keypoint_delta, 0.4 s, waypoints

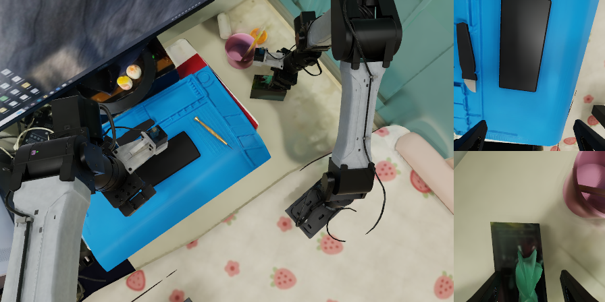R 148 859 476, -42 91 6, 18 2 98, 66. L -192 589 102, 7 99 10, 67 3 -75, 94. Camera 868, 0 97 26, 100 0 0

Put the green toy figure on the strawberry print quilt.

R500500500500500505499500496 L458461431541489541514492527
